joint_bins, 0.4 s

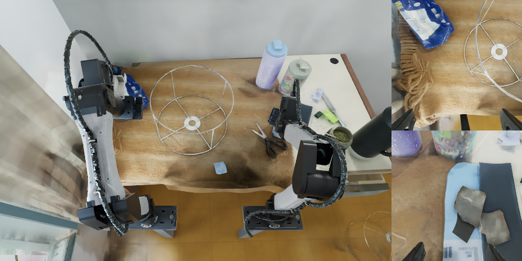R joints -7 91 46 -3 12 12, 393 -317 76, 63 -29 -72, -41 -91 1, 67. L joints 12 77 99 -83 7 12, 278 270 311, 49 -2 -87, -2 -100 0, 93. Camera -127 36 914, 48 2 -88, 1 -100 -2

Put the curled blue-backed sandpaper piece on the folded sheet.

148 89 105 109 120 121 186 128 128 128 128 128 128 255
